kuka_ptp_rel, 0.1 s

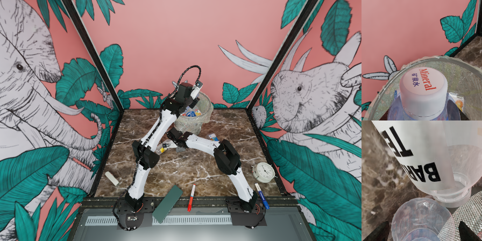R joints 51 131 103 -39 18 -56, 381 71 40, 48 9 -87, 85 19 49, 78. L joints -38 127 144 -41 -7 19, 523 -21 360, 82 -41 -40, -55 -77 -33, 53. Camera -101 61 890, 63 -1 -78, -1 -100 0

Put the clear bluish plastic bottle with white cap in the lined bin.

R: PTP_REL {A1 0.00, A2 -0.13, A3 -0.20, A4 0.07, A5 0.00, A6 0.00}
L: PTP_REL {A1 -0.06, A2 0.20, A3 -0.20, A4 0.01, A5 -0.24, A6 -0.28}
L: GRIP(47.5)
